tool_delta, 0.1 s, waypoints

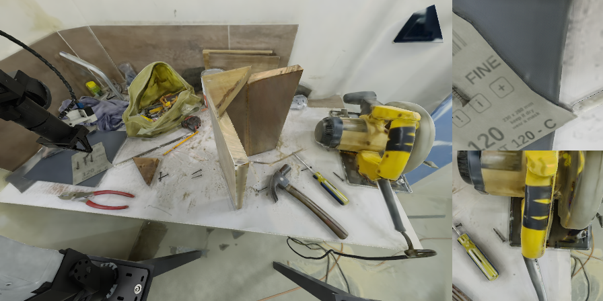R 384 143 125, 4 89 46, 99 1 -11, 93. L -472 371 255, -1 100 3, 100 2 -8, 2. Camera 457, -5 84 54, 100 6 0

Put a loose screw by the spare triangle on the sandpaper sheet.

R500500500500500500501 L515473517498497462498
